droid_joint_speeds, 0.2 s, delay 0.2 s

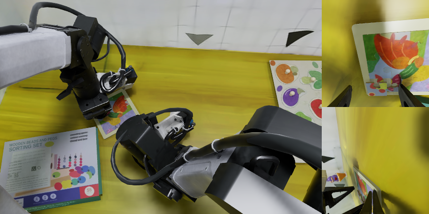R joints 56 110 36 34 24 109, 289 73 15, 73 35 -59, -53 -25 -81, 0. L joints -10 108 65 -47 -2 52, 325 183 19, 3 3 -100, -88 -48 -4, 66. Camera 60 -2 579, 42 3 -91, 4 -100 -1

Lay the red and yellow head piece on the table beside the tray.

[-0.01, -0.01, 0.01, -0.02, -0.01, -0.01, 1.00, 0.06, 0.12, 0.12, -0.21, 0.05, -0.14, 0.28]
